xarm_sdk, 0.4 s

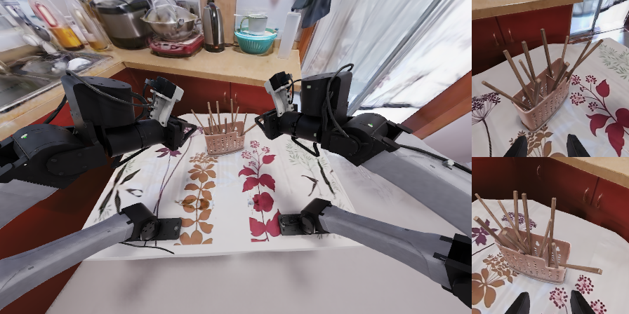R 265 -105 295, 77 47 -44, 53 -85 1, 35. L 229 118 297, 73 -52 -45, -59 -81 -1, 35. Camera -74 -2 563, 58 -4 -82, -4 -100 3
right.set_servo_cartesian([265.4, -104.9, 294.8, 178.5, -63.8, 33.1])
right.set_gripper_position(324)
left.set_servo_cartesian([228.6, 118.1, 296.6, -179.2, -63.5, -36.8])
left.set_gripper_position(321)

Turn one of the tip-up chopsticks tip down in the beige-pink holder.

right.set_servo_cartesian([265.7, -103.5, 309.3, 180.0, -67.4, 31.7])
right.set_gripper_position(312)
left.set_servo_cartesian([229.5, 118.0, 309.1, -180.2, -67.0, -35.1])
left.set_gripper_position(314)
